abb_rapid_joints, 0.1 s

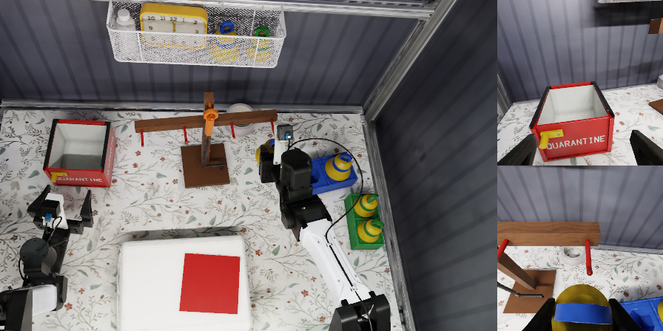R joints 13 94 73 -6 6 3, 494 -207 245, 88 9 -46, 11 -99 0, 52. L joints 2 97 22 75 10 6, 415 289 159, 99 -14 0, -14 -99 -7, 92. Camera 2 -2 1205, 42 -13 -90, -6 -99 12
T_ROB_R: MoveAbsJ [12.5,93.5,73.0,-6.4,6.3,2.7], vmax, fine, tool0;
T_ROB_R: g_MoveTo 52.1;
T_ROB_L: MoveAbsJ [1.8,97.1,21.9,74.8,10.2,5.6], vmax, fine, tool0;
T_ROB_L: g_MoveTo 92.0;

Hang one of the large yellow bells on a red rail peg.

T_ROB_R: MoveAbsJ [12.5,93.8,72.9,-6.5,6.3,2.7], vmax, fine, tool0;
T_ROB_R: g_MoveTo 10.7;
